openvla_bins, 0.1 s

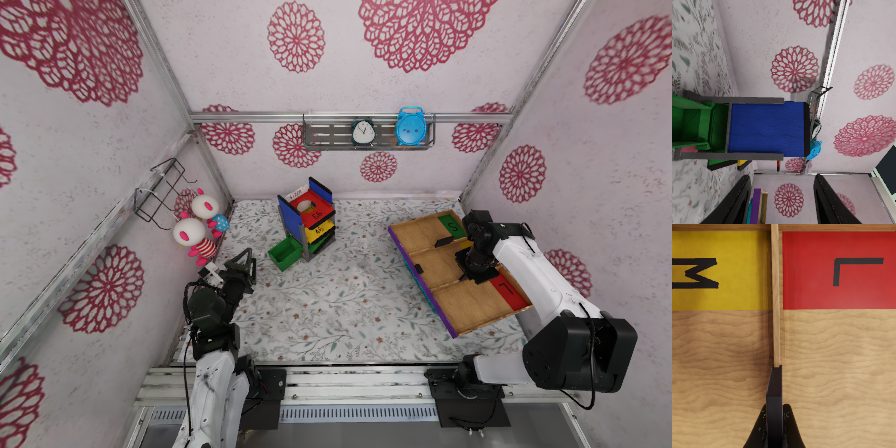R 417 160 706, 25 56 79, 31 73 -61, 9. L -252 99 667, 20 -75 63, 0 -65 -76, 50. Camera 800, 0 -64 -77

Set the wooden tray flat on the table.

127 121 121 126 126 125 0 128 128 128 128 128 128 138
